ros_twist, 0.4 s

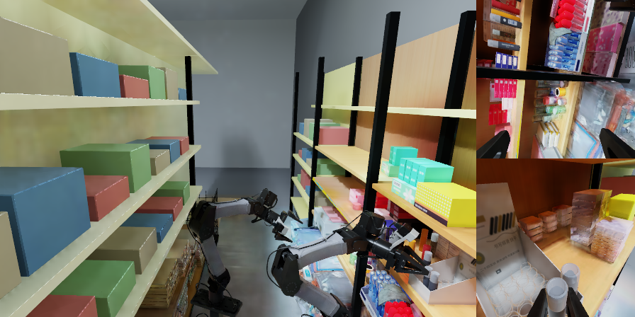R 1 -473 85, -42 -90 -12, -90 43 -3, 20. L 224 -53 15, 7 -90 -43, -31 39 -87, 92. Camera -841 -213 574, 91 37 -21, 38 -93 0

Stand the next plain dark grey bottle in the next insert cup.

right_twist: {linear: {x: -0.002, y: 0.002, z: -0.001}, angular: {x: 0.01, y: -0.01, z: -0.01}}
right_gripper: {position: 0.035}
left_twist: {linear: {x: 0.001, y: 0.000, z: 0.001}, angular: {x: 0.00, y: 0.00, z: 0.00}}
left_gripper: {position: 0.092}
